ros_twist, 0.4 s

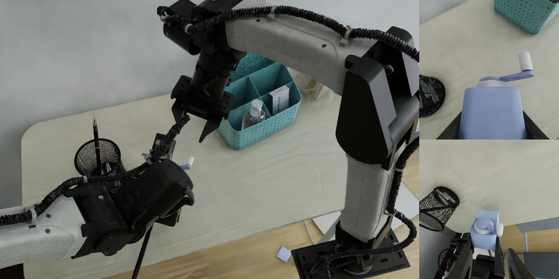R 257 -57 165, -21 34 -92, -50 -84 -20, 39. L 191 13 95, 59 -30 -75, -48 -88 -3, 57. Camera -119 1 739, 52 -13 -85, -23 -97 1

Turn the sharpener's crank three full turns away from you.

right_twist: {linear: {x: 0.055, y: -0.022, z: -0.020}, angular: {x: -0.47, y: -0.36, z: 0.08}}
right_gripper: {position: 0.040}
left_twist: {linear: {x: 0.026, y: -0.022, z: -0.063}, angular: {x: -0.05, y: -0.10, z: 0.04}}
left_gripper: {position: 0.015}
